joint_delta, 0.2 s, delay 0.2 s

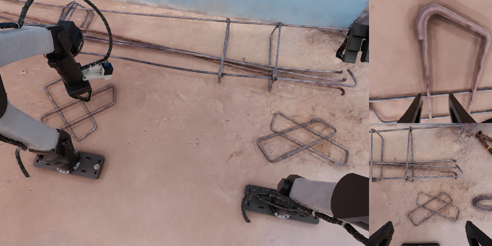R joints -13 78 100 -85 -6 -12, 275 -356 327, 48 0 -88, 1 -100 0, 93. L joints 6 87 47 -54 0 56, 217 336 38, -6 0 -100, -77 -64 4, 37. Camera -100 -58 713, 38 7 -92, 19 -98 0

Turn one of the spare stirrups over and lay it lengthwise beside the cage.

L500517478567503496499
